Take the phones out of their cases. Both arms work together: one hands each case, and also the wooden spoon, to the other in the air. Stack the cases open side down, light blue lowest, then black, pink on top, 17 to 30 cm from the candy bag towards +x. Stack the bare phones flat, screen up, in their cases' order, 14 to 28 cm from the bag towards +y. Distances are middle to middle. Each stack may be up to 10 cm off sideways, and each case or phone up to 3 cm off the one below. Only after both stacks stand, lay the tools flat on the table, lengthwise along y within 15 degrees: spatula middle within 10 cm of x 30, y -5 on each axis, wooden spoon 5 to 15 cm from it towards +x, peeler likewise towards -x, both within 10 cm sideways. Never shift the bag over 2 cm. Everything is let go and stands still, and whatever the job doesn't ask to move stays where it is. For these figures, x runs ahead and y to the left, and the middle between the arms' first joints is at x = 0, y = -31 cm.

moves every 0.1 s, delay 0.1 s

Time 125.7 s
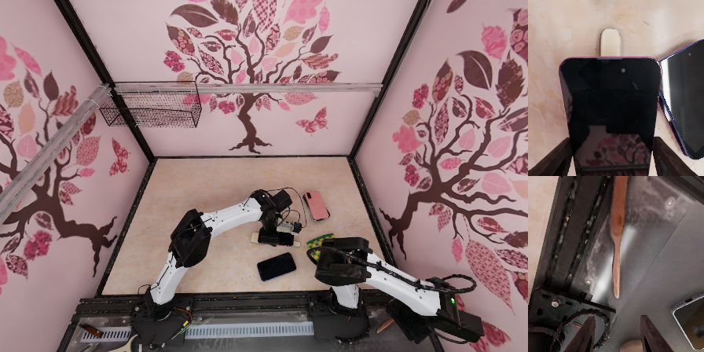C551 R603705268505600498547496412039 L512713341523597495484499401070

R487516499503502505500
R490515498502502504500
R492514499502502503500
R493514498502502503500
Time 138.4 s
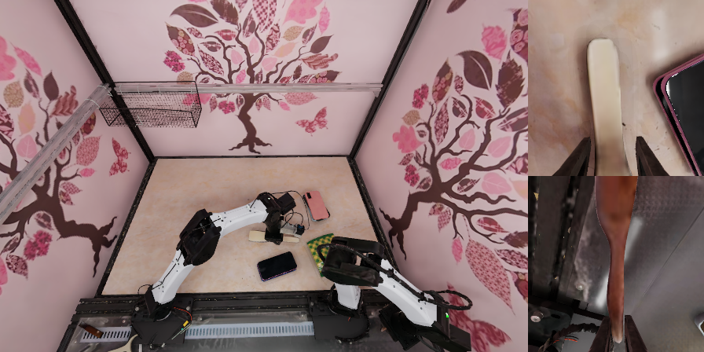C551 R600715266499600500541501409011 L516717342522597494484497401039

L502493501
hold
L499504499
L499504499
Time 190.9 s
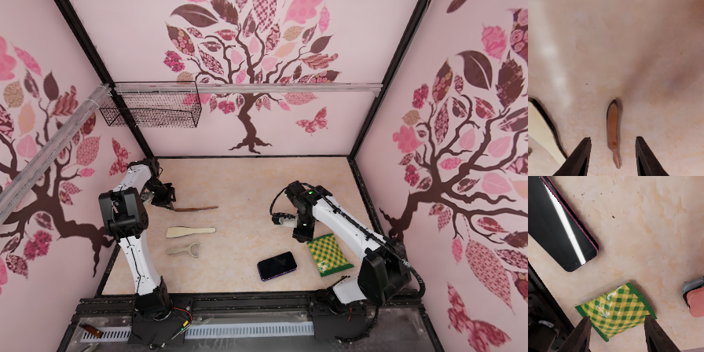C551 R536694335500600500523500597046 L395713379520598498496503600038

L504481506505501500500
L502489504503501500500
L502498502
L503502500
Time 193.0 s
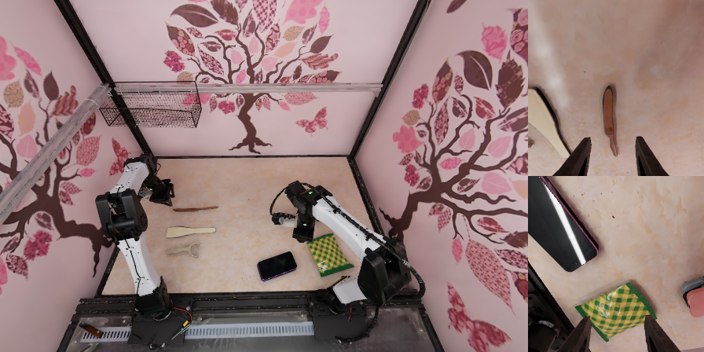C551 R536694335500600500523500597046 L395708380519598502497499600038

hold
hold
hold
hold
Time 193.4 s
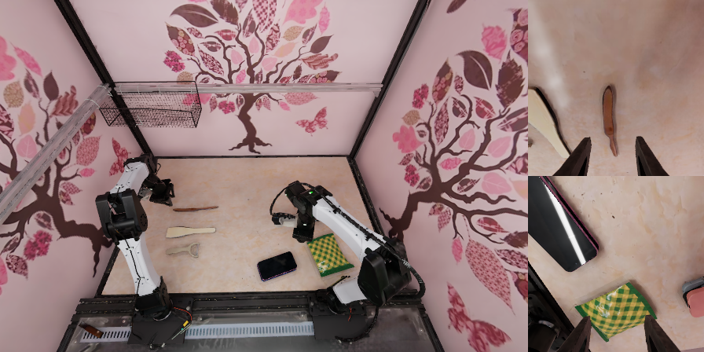C551 R536694335500600500523500597046 L395708380519598502497498600038

hold
hold
hold
hold
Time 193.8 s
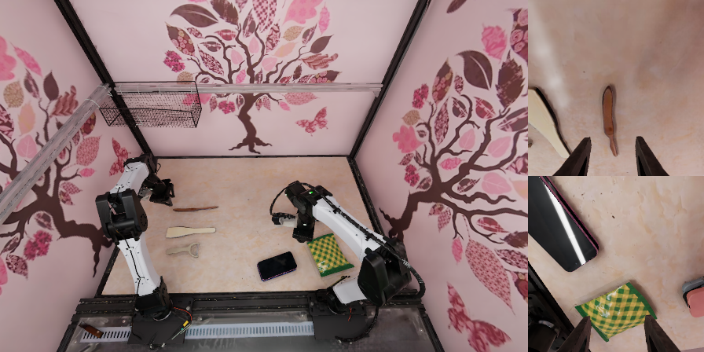C551 R536694335500600500523500597046 L395708380519598502497498600038

hold
hold
hold
hold
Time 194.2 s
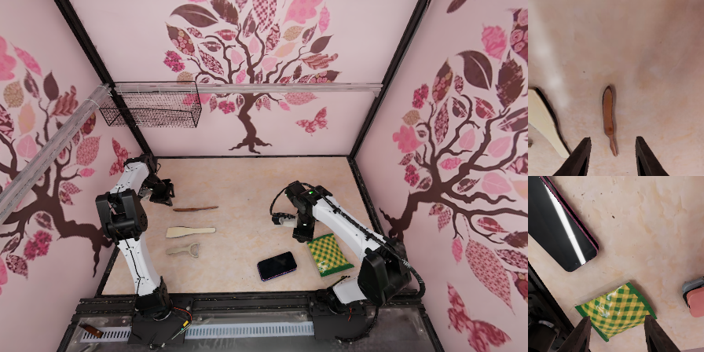C551 R536694335500600500523500597046 L395708380519598502497498600038

done
